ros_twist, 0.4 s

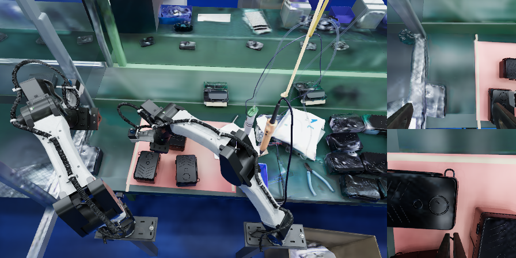R 274 179 89, 3 30 -95, 100 -1 3, 5. L 279 395 267, 61 -1 -80, -1 -100 1, 94. Camera -164 23 891, 56 2 -83, 5 -100 1

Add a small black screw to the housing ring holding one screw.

right_twist: {linear: {x: 0.003, y: 0.014, z: -0.002}, angular: {x: 0.00, y: 0.01, z: 0.00}}
right_gripper: {position: 0.000}
left_twist: {linear: {x: 0.000, y: 0.000, z: 0.000}, angular: {x: 0.00, y: 0.00, z: 0.00}}
left_gripper: {position: 0.094}
